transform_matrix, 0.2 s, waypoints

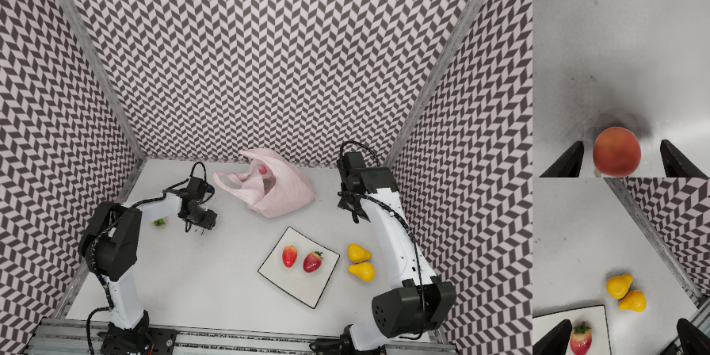R 316 -336 262, 29 -46 -84, -61 -77 21, 91. L 398 194 26, 31 -9 -94, -28 -96 0, 66. Camera -116 -48 881, 66 2 -75, 5 -100 2
right matrix: 0.741 -0.606 0.290 0.316 -0.449 -0.768 -0.458 -0.336 0.500 0.209 -0.840 0.262; gripper: 0.091
left matrix: 0.908 -0.278 0.315 0.398 -0.261 -0.961 -0.095 0.194 0.329 0.004 -0.944 0.026; gripper: 0.066

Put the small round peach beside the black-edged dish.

right matrix: 0.738 -0.607 0.294 0.316 -0.449 -0.768 -0.457 -0.335 0.503 0.205 -0.840 0.262; gripper: 0.092
left matrix: 0.917 -0.257 0.304 0.397 -0.245 -0.966 -0.079 0.197 0.314 -0.002 -0.949 0.020; gripper: 0.062
